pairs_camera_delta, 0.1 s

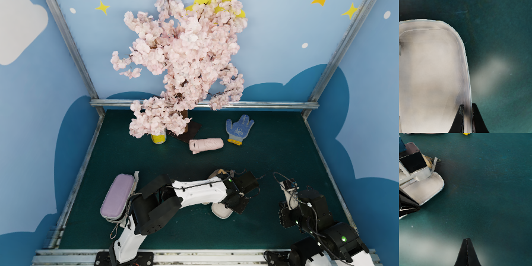R 294 258 775, -20 -3 98, 96 -19 19, 0. L 147 288 872, 27 48 83, 78 40 -48, 8. Camera 891, 3 -63 -78

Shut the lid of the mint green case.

R: position x=+0 y=+0 z=+0 rotation rx=+0.1 ry=+0.0 rz=+0.0 | L: position x=-3 y=-14 z=-13 rotation rx=-7.9 ry=+7.6 rz=-7.2 grip=-4
